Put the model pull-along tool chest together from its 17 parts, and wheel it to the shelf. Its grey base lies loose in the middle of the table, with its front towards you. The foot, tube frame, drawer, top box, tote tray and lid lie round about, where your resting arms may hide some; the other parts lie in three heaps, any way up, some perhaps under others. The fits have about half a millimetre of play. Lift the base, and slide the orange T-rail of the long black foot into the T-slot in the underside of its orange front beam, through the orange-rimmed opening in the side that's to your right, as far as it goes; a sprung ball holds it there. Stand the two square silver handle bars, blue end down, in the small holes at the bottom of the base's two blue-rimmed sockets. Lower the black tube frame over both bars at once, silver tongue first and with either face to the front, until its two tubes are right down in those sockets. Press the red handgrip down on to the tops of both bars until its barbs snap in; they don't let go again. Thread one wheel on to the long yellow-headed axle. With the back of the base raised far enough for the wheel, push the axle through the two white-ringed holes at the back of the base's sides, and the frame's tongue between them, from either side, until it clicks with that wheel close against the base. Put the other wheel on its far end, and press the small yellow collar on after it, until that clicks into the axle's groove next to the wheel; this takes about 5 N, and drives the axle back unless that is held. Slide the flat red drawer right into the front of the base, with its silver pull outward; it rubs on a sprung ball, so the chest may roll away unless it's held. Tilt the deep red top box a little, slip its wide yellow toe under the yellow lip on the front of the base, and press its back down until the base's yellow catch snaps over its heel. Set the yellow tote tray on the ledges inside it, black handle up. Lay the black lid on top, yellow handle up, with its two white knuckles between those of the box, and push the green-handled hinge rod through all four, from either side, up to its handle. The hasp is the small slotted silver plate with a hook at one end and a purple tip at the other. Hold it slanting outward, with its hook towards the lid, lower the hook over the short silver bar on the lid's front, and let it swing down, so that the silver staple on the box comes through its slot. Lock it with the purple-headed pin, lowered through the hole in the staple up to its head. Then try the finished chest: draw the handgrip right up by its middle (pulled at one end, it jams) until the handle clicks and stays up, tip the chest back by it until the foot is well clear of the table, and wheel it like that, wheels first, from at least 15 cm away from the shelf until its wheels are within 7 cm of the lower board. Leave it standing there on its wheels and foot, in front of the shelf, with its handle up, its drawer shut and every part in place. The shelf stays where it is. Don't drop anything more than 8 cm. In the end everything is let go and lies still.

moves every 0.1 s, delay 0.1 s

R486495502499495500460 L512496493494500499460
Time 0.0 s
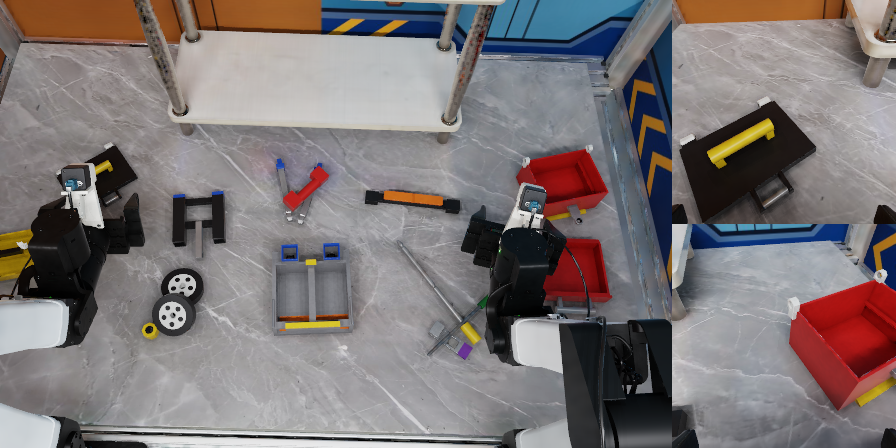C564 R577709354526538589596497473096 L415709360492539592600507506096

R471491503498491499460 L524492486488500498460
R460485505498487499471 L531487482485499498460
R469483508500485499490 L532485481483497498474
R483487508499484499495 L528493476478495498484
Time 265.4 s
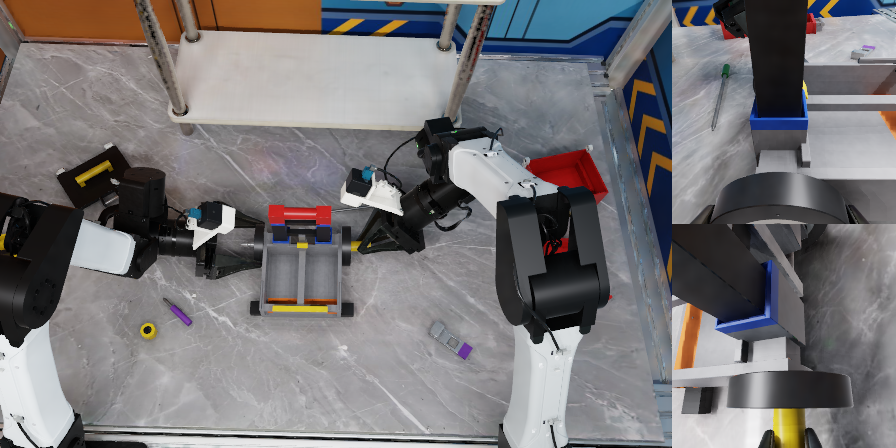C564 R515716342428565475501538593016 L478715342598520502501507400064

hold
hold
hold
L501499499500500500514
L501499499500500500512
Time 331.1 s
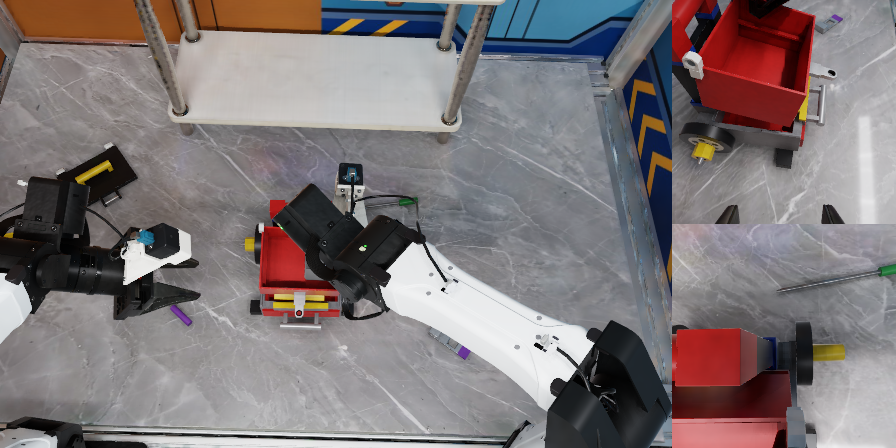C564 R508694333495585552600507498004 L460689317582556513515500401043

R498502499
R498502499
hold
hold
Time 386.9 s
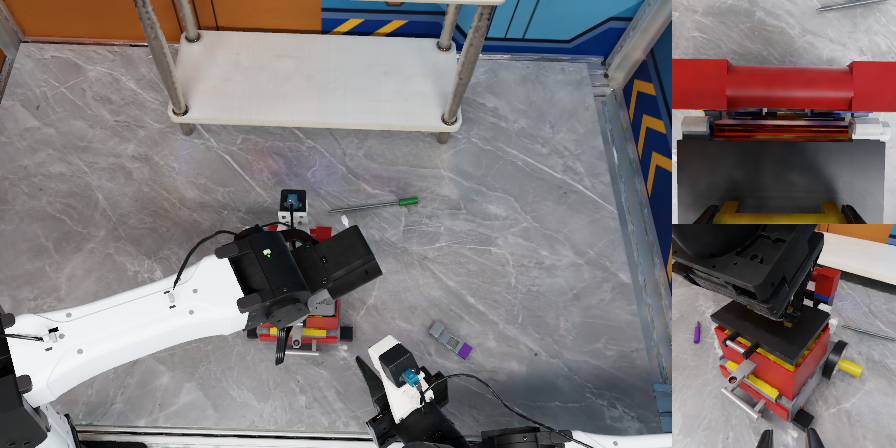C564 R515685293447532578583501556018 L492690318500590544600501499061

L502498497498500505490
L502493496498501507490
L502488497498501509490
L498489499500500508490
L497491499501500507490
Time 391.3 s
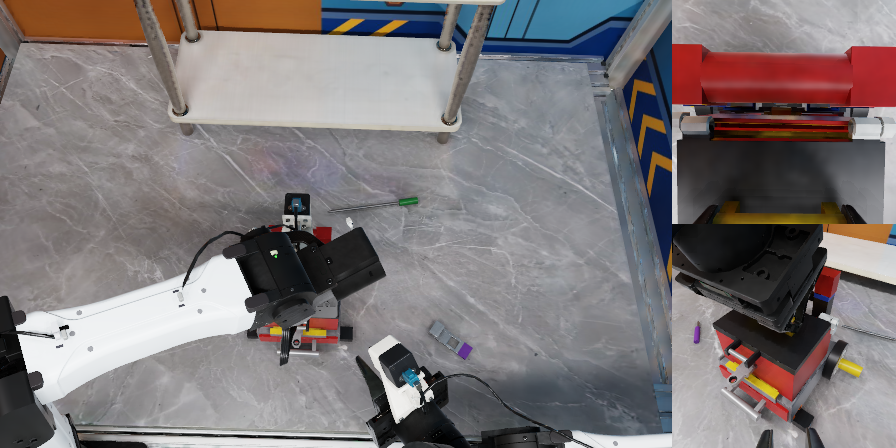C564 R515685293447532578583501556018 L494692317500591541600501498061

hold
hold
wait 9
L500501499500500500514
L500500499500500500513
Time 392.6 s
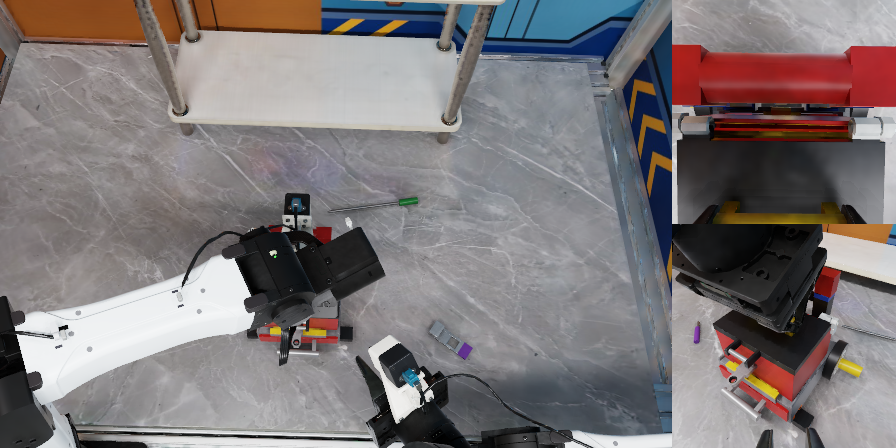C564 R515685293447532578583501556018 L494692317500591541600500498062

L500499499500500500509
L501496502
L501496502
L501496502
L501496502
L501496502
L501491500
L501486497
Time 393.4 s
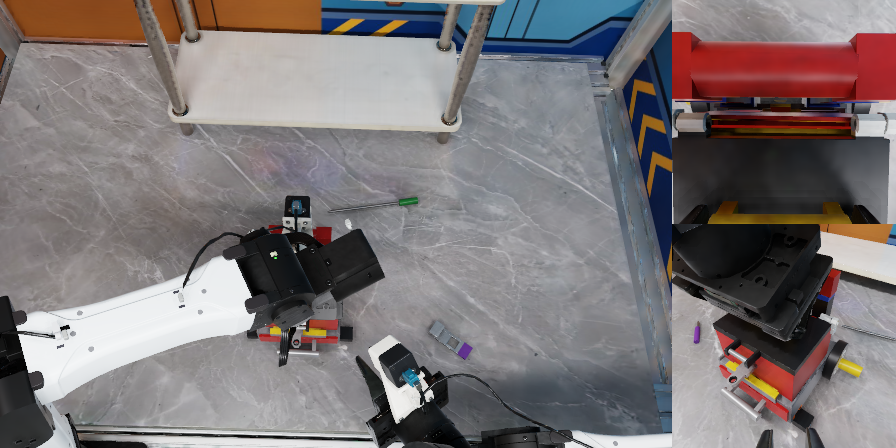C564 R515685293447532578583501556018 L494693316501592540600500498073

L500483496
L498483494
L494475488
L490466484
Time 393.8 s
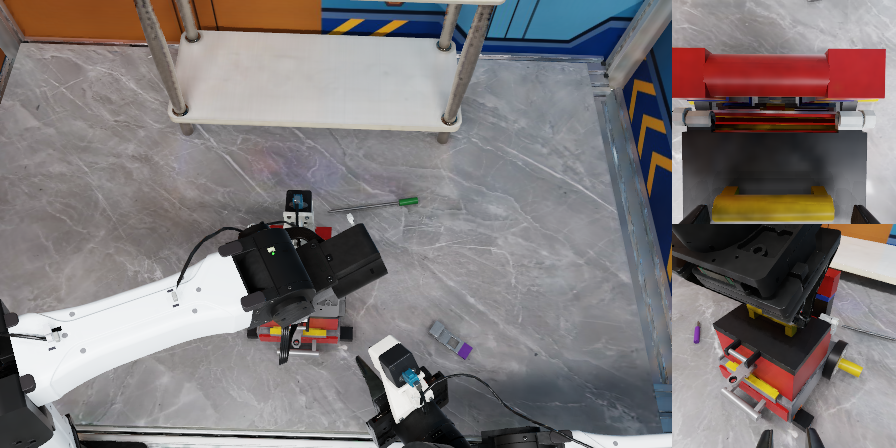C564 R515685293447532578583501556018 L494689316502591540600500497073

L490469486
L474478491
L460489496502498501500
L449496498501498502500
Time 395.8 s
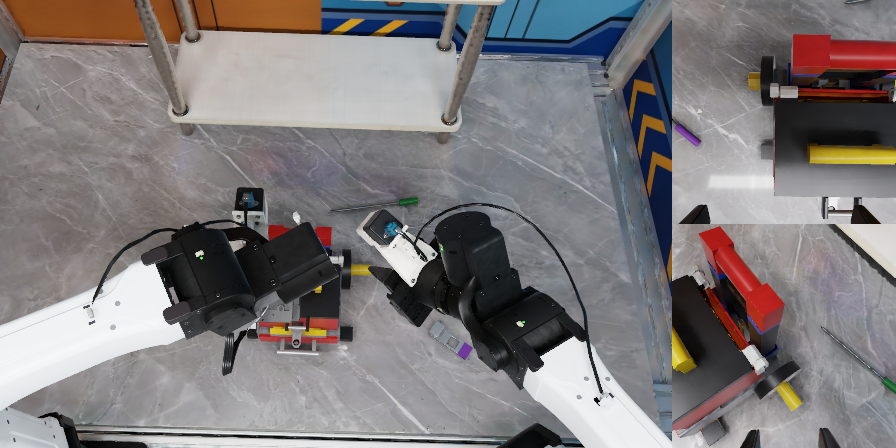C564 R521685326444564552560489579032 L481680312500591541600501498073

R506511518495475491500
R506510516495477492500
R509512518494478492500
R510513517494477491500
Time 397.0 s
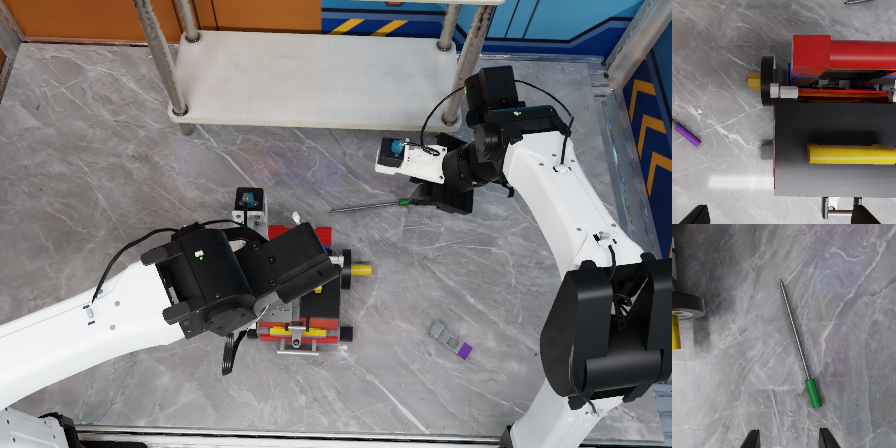C564 R535695358452586517511487599032 L481680312500591541600501498073

R519519510488484489500
R517518509488485489500
R513516498488489493500
R511517492488490494500
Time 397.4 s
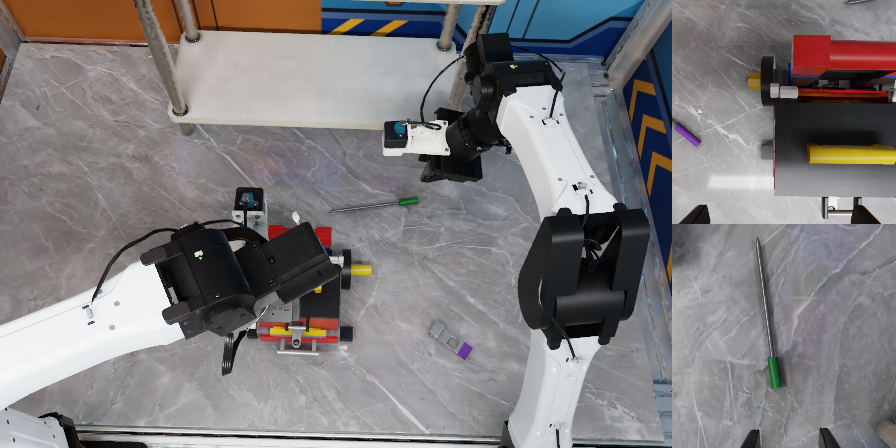C564 R540699368461592509497489599032 L481680312500591541600501498073

R509517490488492495500
R507517495490493495500
R506518494490494496500
R503518490490496498500
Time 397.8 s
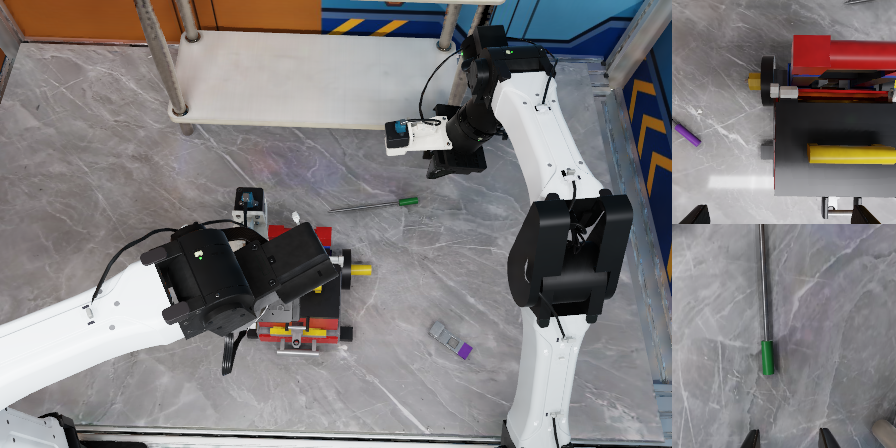C564 R542702371466594503489493599032 L481680312500591541600501498073

R500516487491497499500
R498516486492498500500
R497517486492498501500
R497519487492499501500
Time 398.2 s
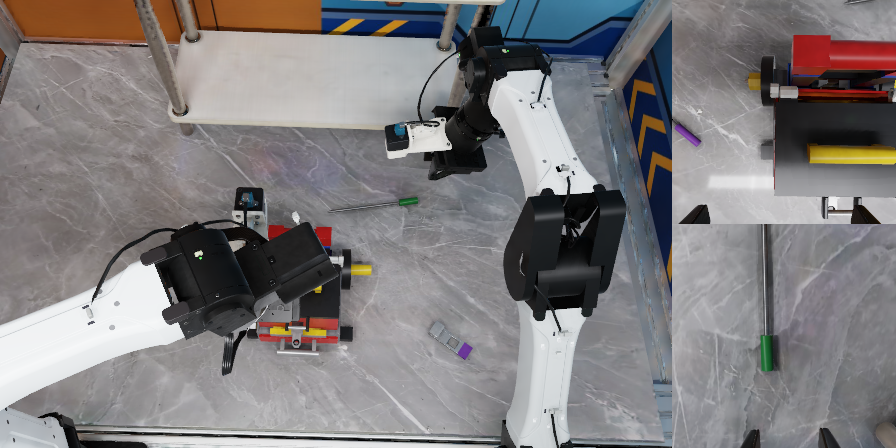C564 R543704371468595501487495599032 L481680312500591541600501498073

R497516488493499501500
R497514489493499501500
R497512488493499501500
R497511488493499501500
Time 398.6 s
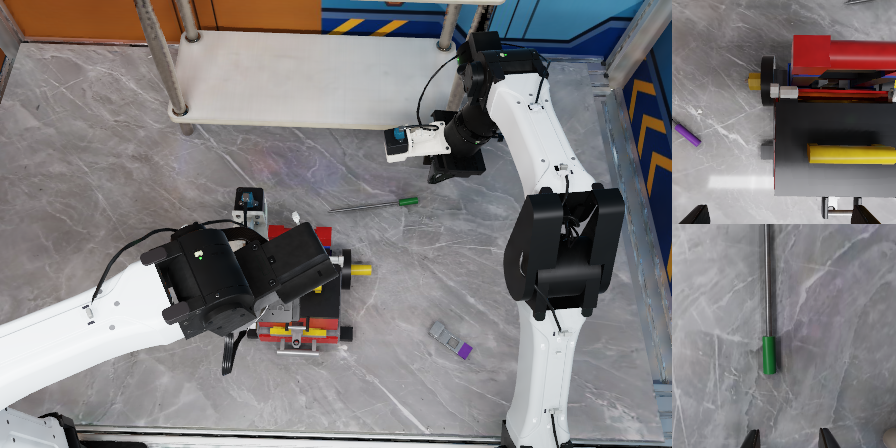C564 R543706371468595500487495599032 L481680312500591541600501498073

R497511488493499501500
R497511487492499501500
R497510488493499501500
R497508490494499501500
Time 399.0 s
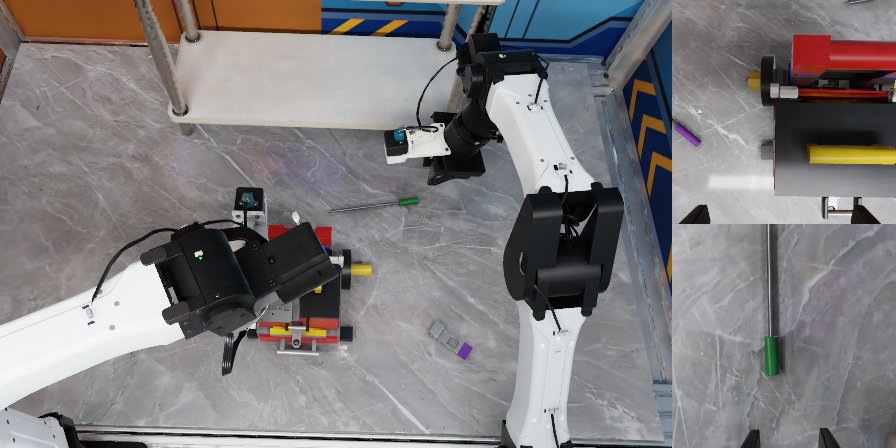C564 R543707370468595499487497599032 L481680312500591541600501498073

R497504492496500502500
R497500495
R497498497
R498497500
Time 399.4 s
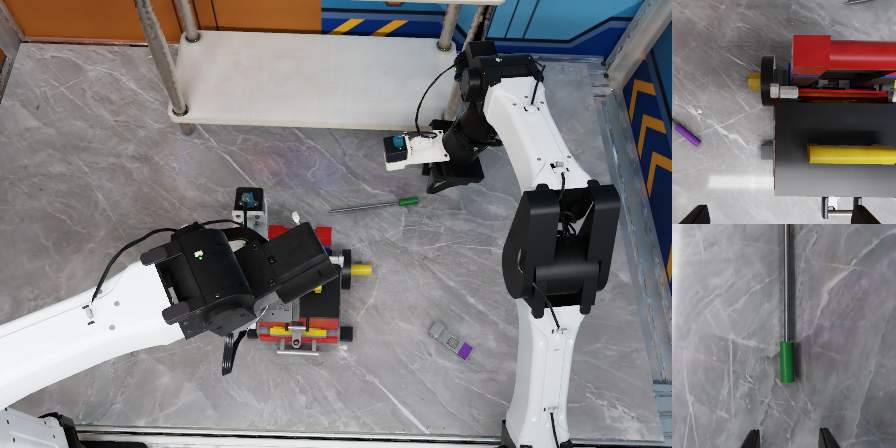C564 R543709368468595494487501599032 L481680312500591541600501498073

R498497501
R499497501
R500497501
R500498501
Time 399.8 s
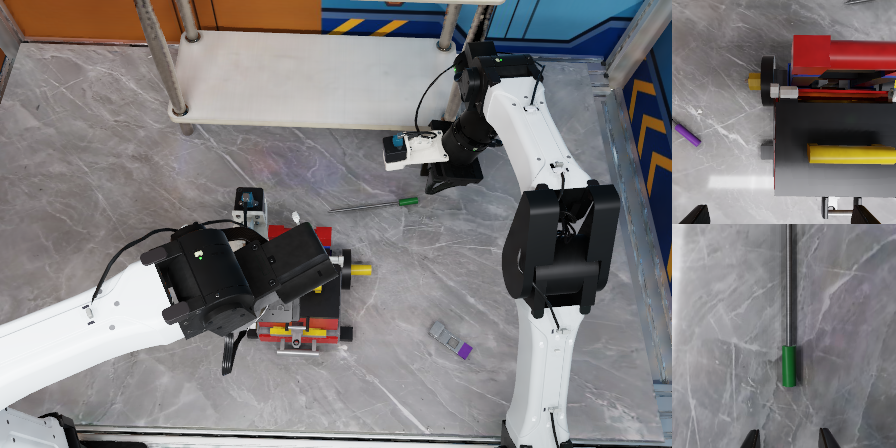C564 R542709368467594494487502599032 L481680312500591541600501498073

R500498501
R500498501
R500498501
R500498501
R500498501
R500498501
R500498501
R500498501
R500498501
R500498501
R496510501
R493520500
R492523500
R492521503
R494516506503501500500
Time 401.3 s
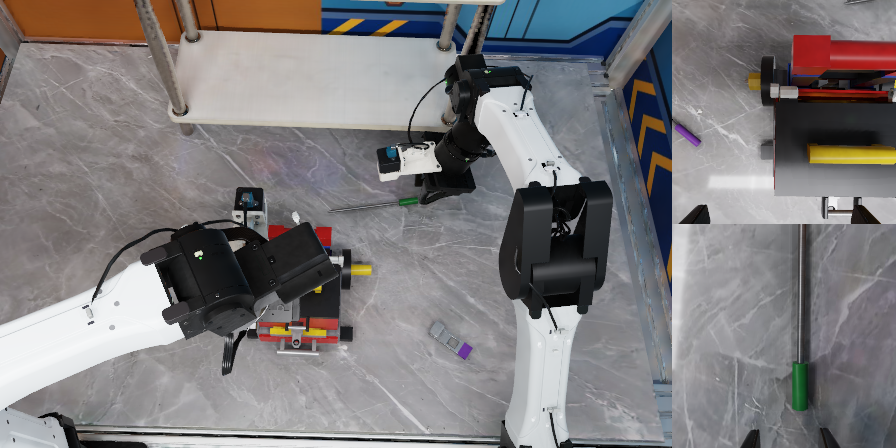C564 R540715366467594492486504599032 L481680312500591541600500498073

R495515506
R496512505
R497512504
R498513503
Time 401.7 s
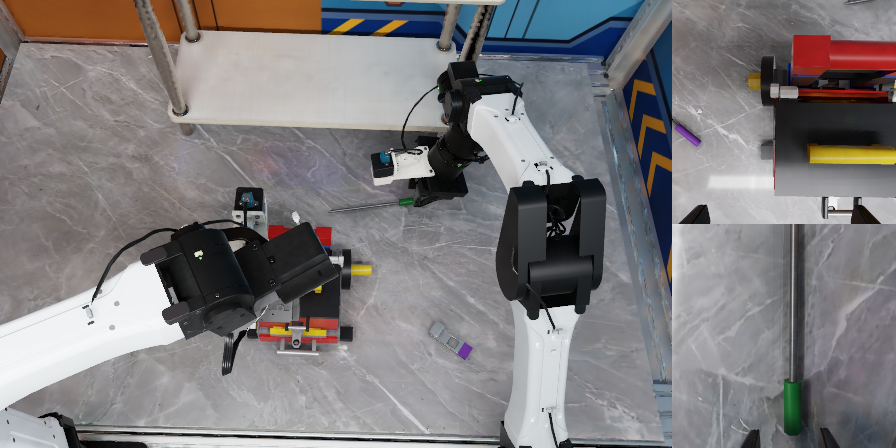C564 R538719367467594494486501599032 L481680312500591541600500498073

R498514502
R498514501
R498515500
R498514500
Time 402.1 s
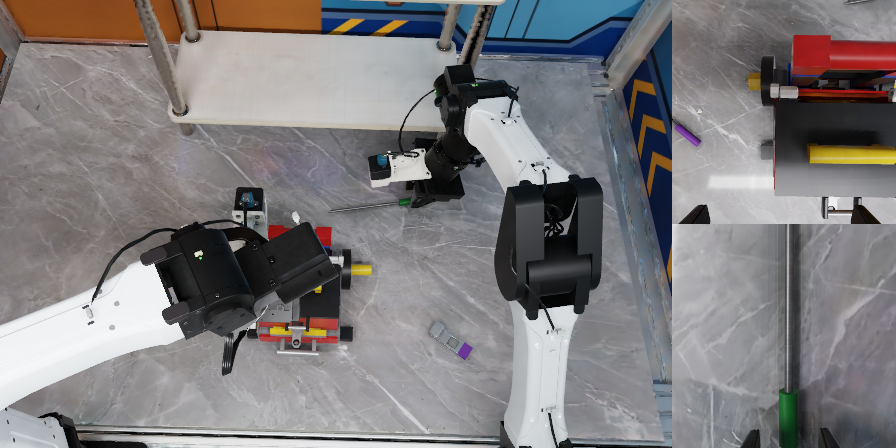C564 R537721367467594495486500599032 L481680312500591541600500498073

R499511501
R500510501
R501510500
R501510500
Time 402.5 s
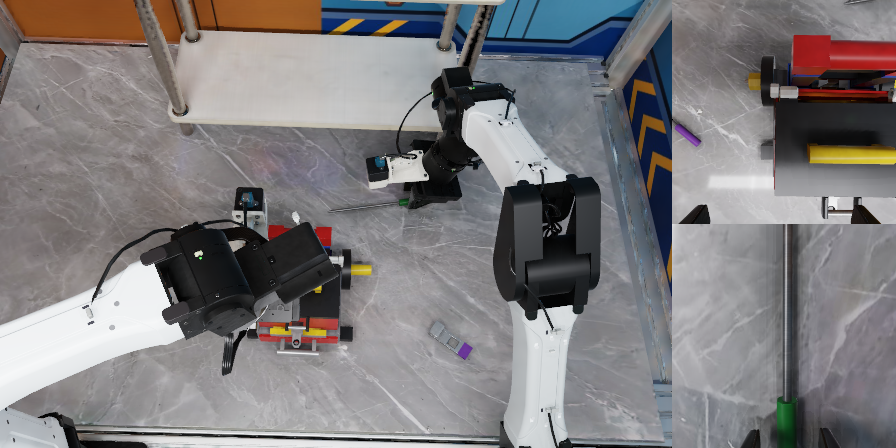C564 R537722367467594496486499599032 L481680312500591541600500498073

R501509499
R501509499
R501509499
R501509499
R501508499
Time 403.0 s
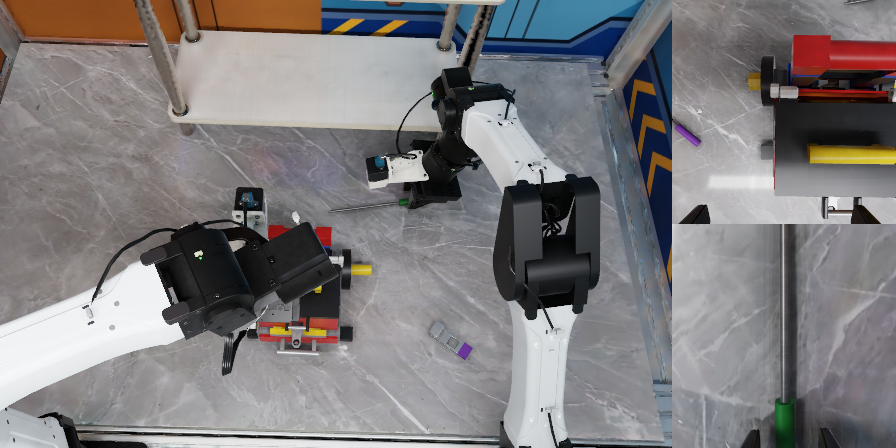C564 R537722368467594496486500599032 L481680312500591541600500498073

R501504499
hold
hold
hold
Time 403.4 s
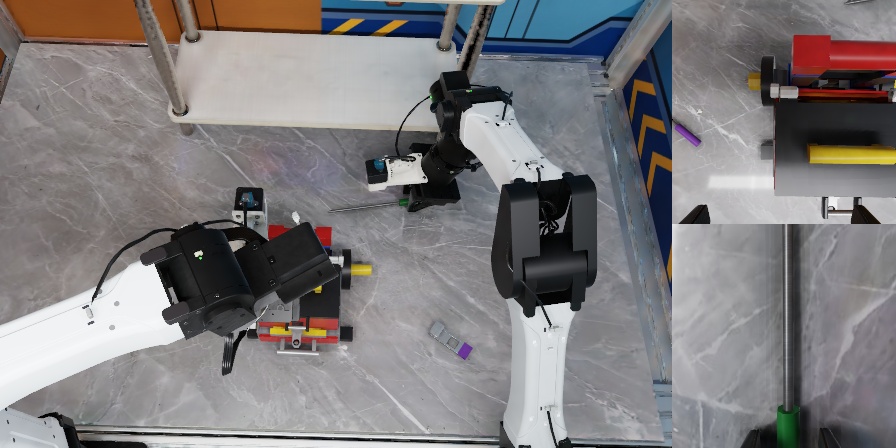C564 R537724367467594494487501599032 L481680312500591541600500498073

R501499500500500499468
R501499500500500499468
R501499499500500499487
R501500498500500499490
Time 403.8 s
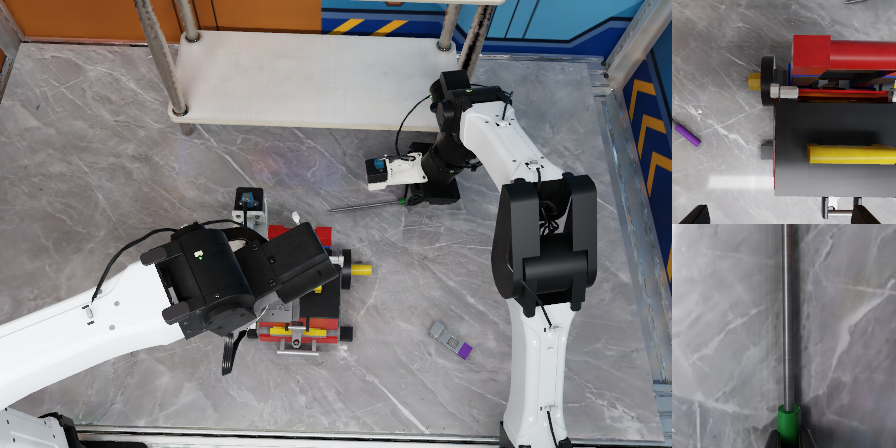C564 R537724368467594495487501599011 L481680312500591541600500498073

R501500499500500499490
R501500499500500499490
R501487498 L508502497508503499500
R501475498 L515503494515506497500
R505466488500501500490 L519503492521508496500
R509457480501502501490 L525499494523508494500
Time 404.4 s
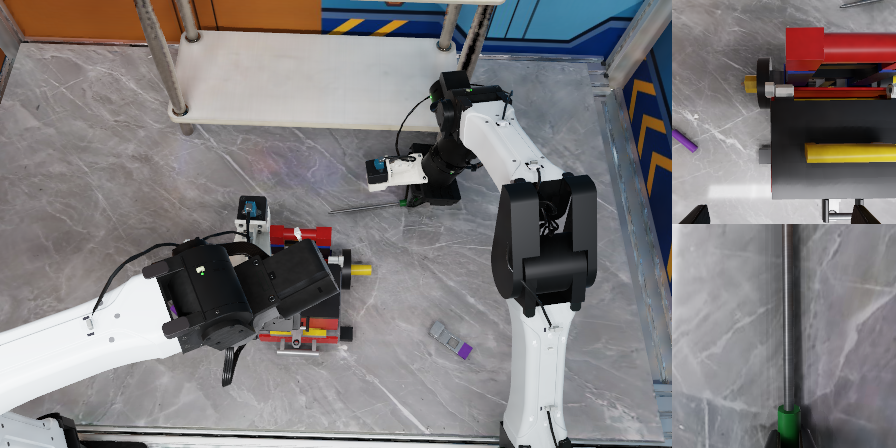C564 R537723366468594493487503599011 L482682310502588547600501494073

R508458481503503502490 L521495501520505494500
R510459476503504502490 L520494504520503494500
R512465473503505503490 L519494503520504494500
R515471469502506503490 L519495499520505494500
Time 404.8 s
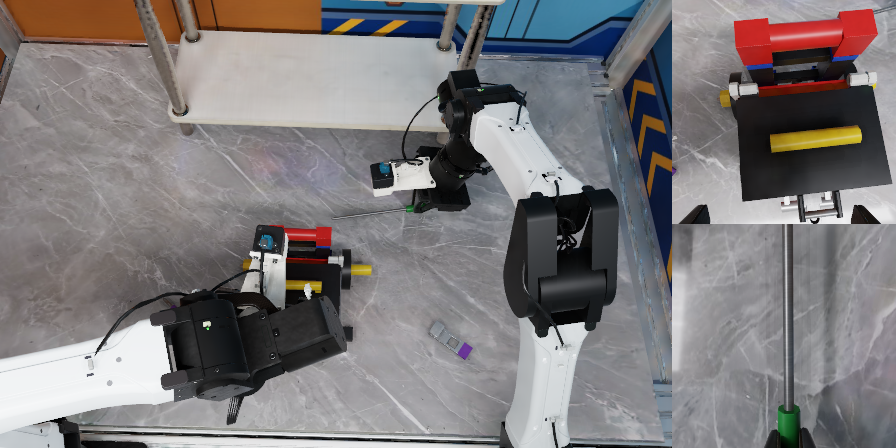C564 R539715358468595492488504599011 L487684307509579561599499486073

R516470470503506503490 L520494498520505494500
R515468472505506503490 L521493499521505494500
R513469474506506504490 L521493499520505494500
R513469472505506504490 L520493499520506494500
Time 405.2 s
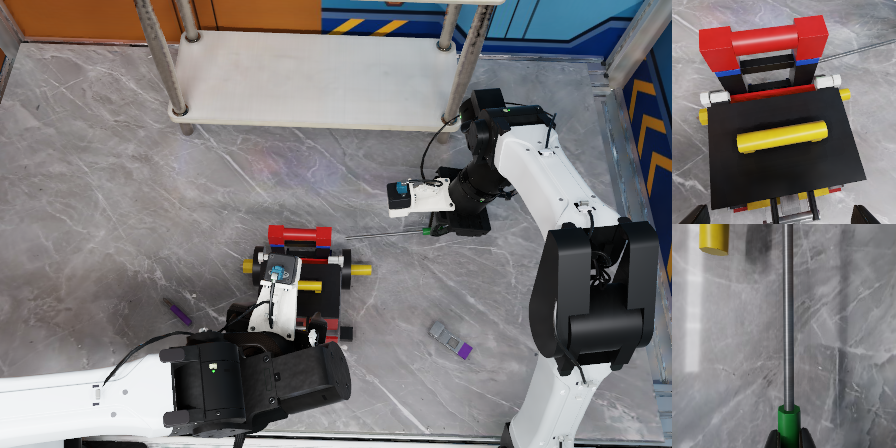C564 R544709345468595492493506600011 L492685305517567572598499479073

R514470471505506504490 L521491498521506493500
R513472471504506504490 L521490497521506493500
R507478480503504504490 L517488499516504494500
R502480483502504504490 L517488499515504494500
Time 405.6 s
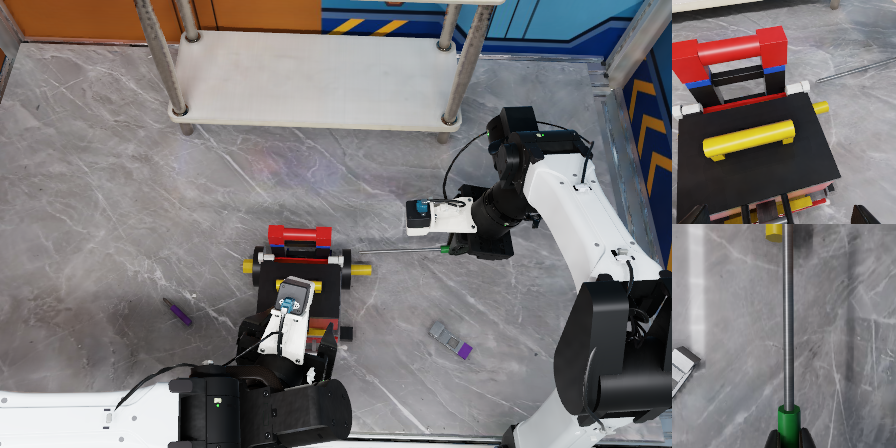C564 R549702335468595497499503600011 L496687304524554580596500471073

R499483483502503504490 L516490499515504494500
R499484480501504504490 L515494496515504495500
R498481482502504504490 L514493496514504496500
R498484490502503504490 L513490498511502496500
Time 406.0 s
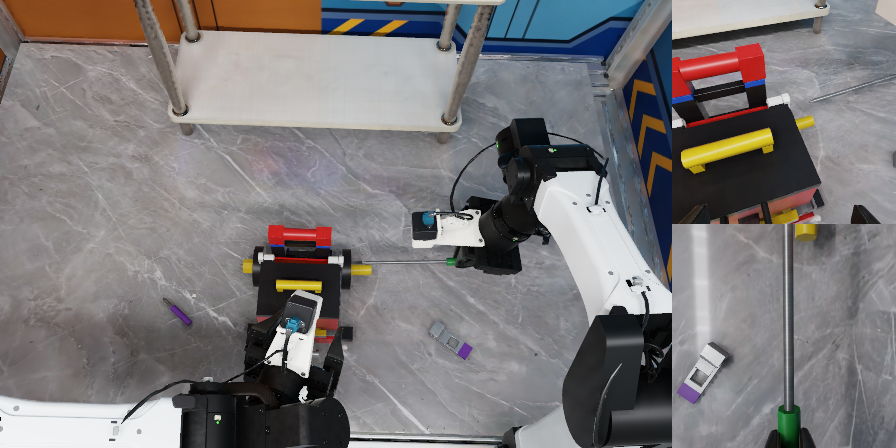C564 R550700329468595497501503600011 L499687303530543585594500467073

R494488495502502504490 L510495499508501497500
R490491498501502504490 L508501499506501498500
R488492499502501504490 L507507499505501499500
R486491500502501504490 L507510498504501500500
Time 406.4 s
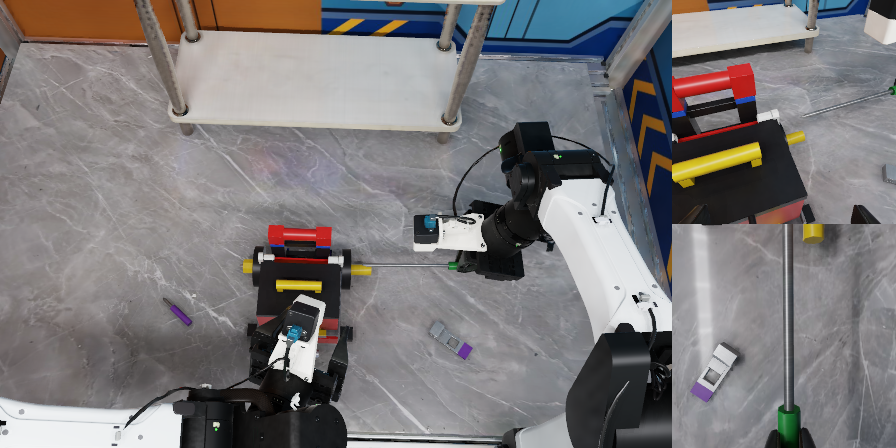C564 R550698327468595498503503600011 L501685303533536587594499465073

R485491500503501504490 L508509498504501500500
R485491502503501504490 L507509497503501500500
R488491503504501504490 L506507497
R492490504504501505490 L505505497
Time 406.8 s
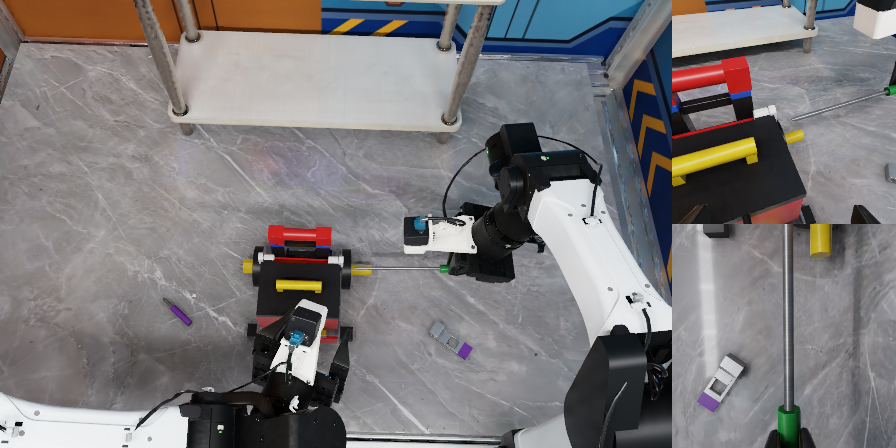C564 R547698326468595496503505600011 L501688303533534588594499465073

R494490505504501505490 L505504497
R495490504504501505490 L504504497
R495490504504501505490 L504504497
R495490504504500505490 L503505497
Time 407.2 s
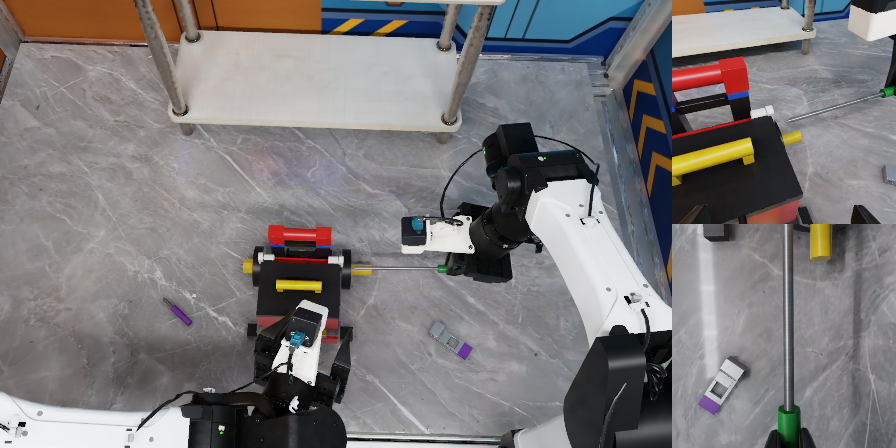C564 R546698326468595496503505600011 L502688303534534588593498465073

R495491504504500504490 L502504498
R496493504503500503490 L501502499
R498496503
R499497503
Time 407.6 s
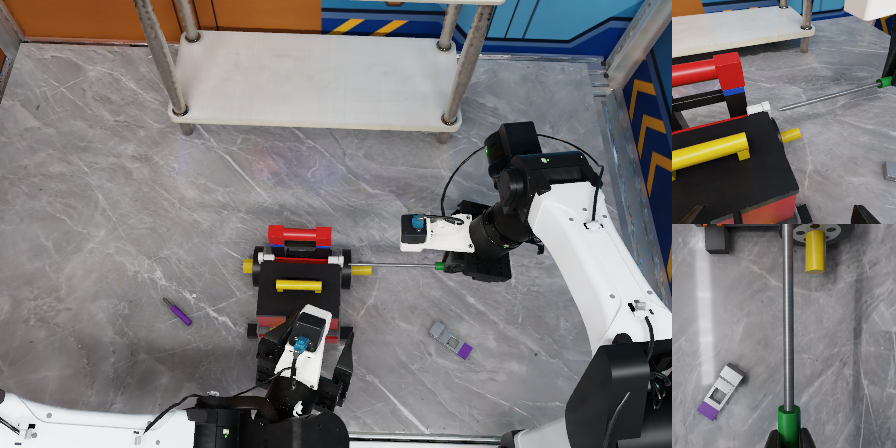C564 R545696327465594499503503600011 L503689303534533588593500464073

R500498503
R500498502
R500498502
R500499502
hold
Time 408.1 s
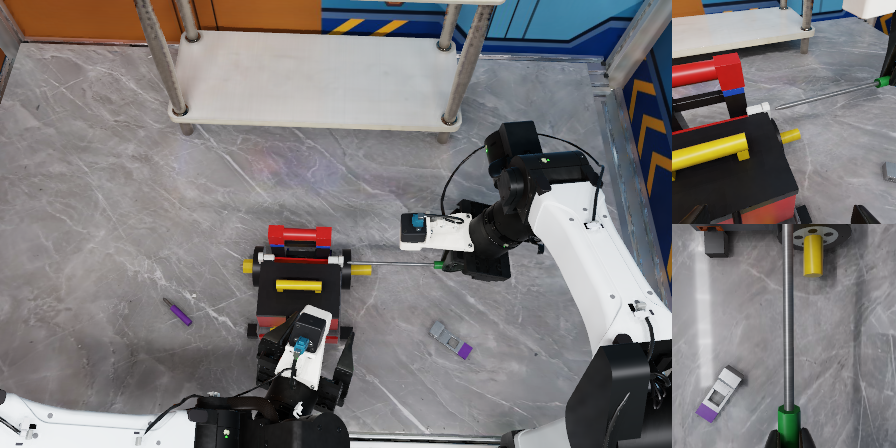C564 R545696327464593499503502600011 L503689303534533588593500464073

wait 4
R499500501500500502490
hold
hold
hold
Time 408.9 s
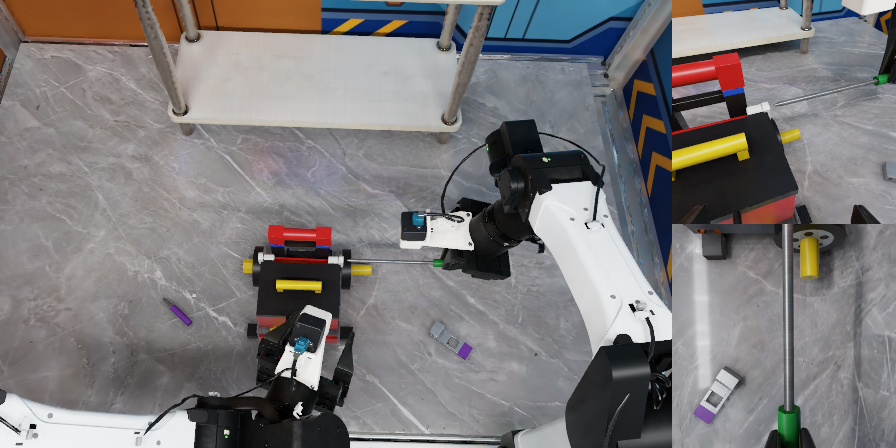C564 R544696328463593500503501600011 L503689303534533588593500464073

hold
hold
hold
hold
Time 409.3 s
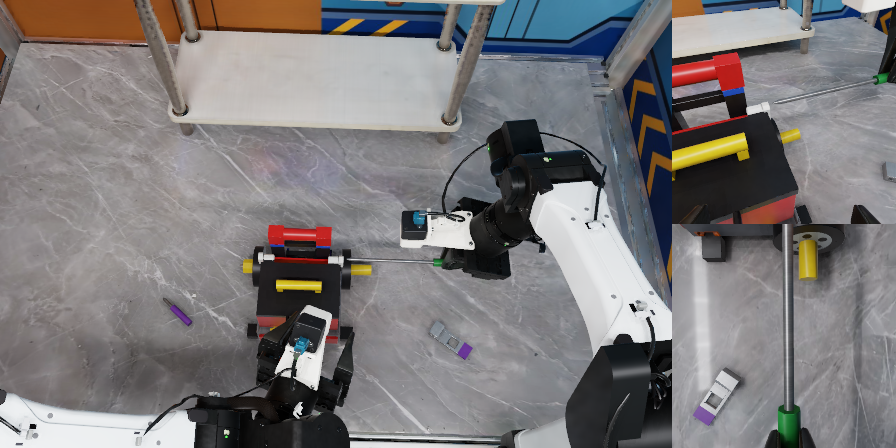C564 R544696328462593500504501600011 L503689303534533588593500464073

hold
R500501499499500500490
R500502499498500500490
hold
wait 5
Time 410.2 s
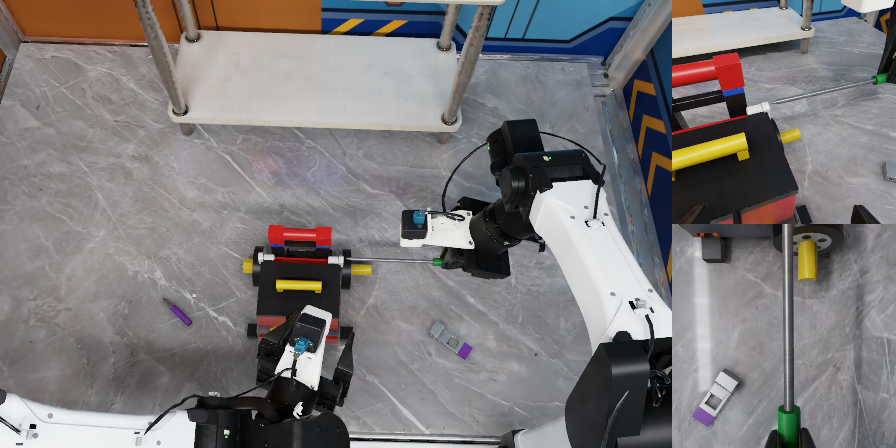C564 R544696328462593499503502600011 L503689303534533588593500464073

hold
hold
hold
hold
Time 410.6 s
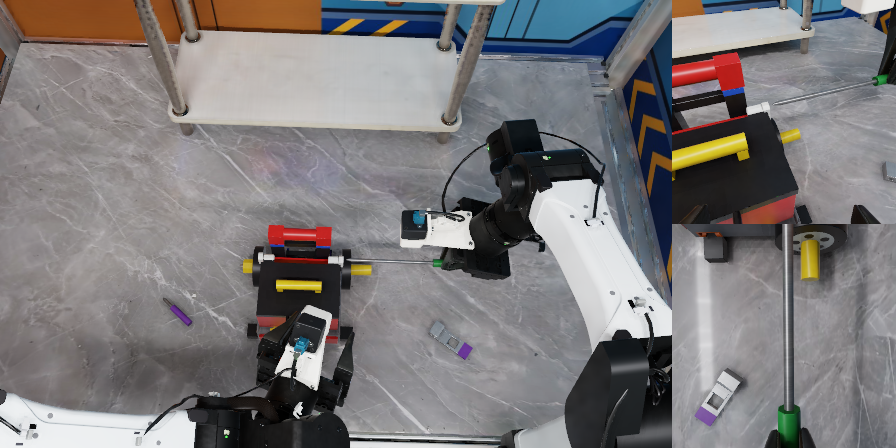C564 R544696328462593499503503600011 L503689303534533588593500464073

hold
R496500500
R493500500
R490500500
R489500500
R489500501
R489500501
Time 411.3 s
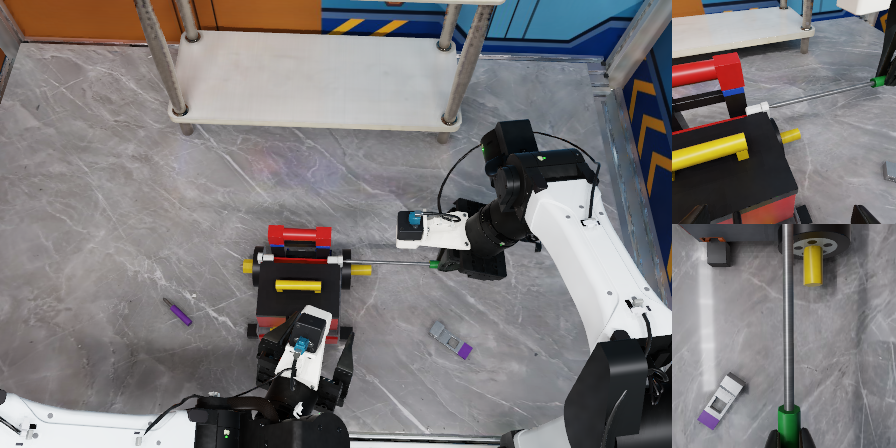C564 R543696327462593498504504600011 L503689303534533588593500464073

R488500501
R488500501
R491500501
R494500501
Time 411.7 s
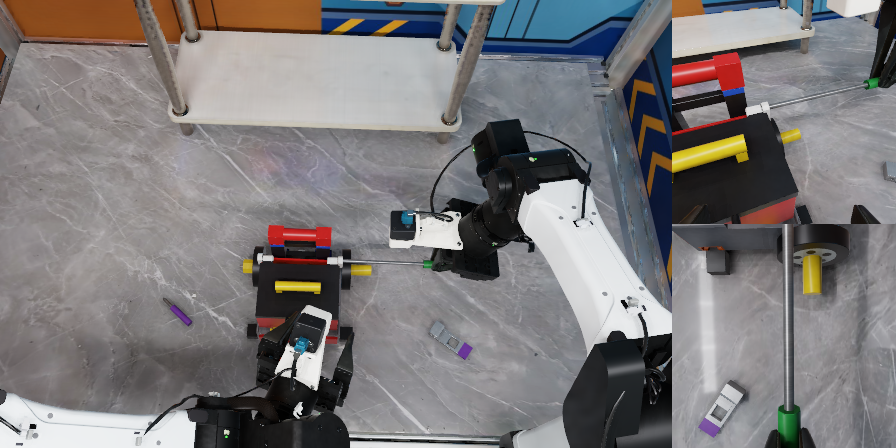C564 R541696327462593498504504600011 L503689303534533588593500464073

R495500501
R495500501
R495500501
R496500501
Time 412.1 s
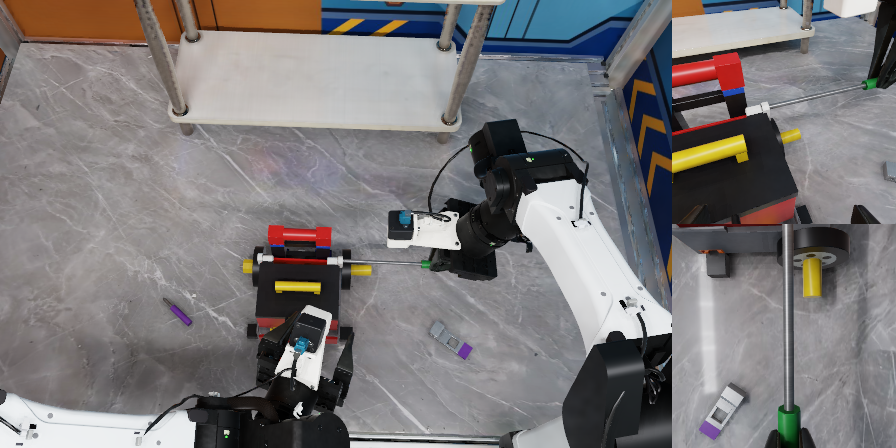C564 R540696327462593498504504600011 L503689303534533588593500464073

R498500501
hold
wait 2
R490500500
R480500500501499500490
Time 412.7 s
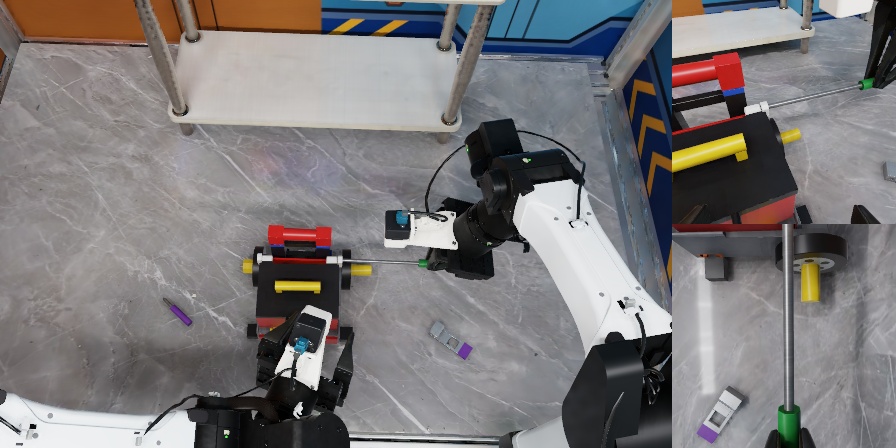C564 R539696327462593499504503600011 L503689303534533588593500464073

R472500500
R472500501
R482500502
R485500503
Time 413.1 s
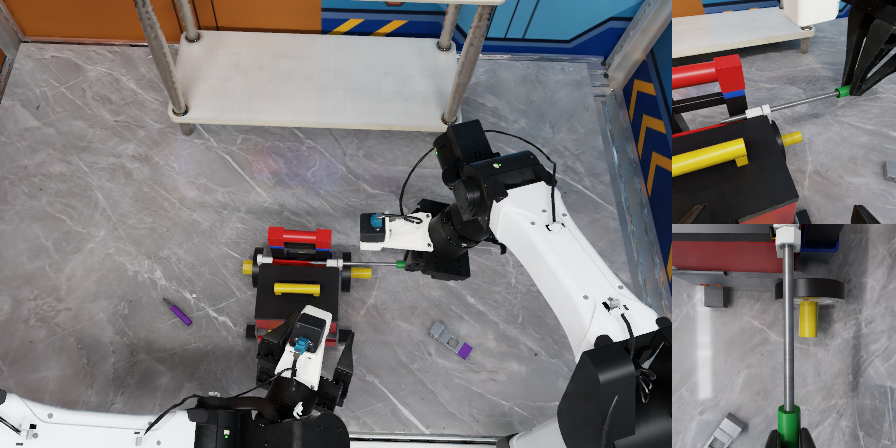C564 R530696327462592499501502600011 L503689303534533588593500464073

R486499502
R485499503
R490499503
R493499503
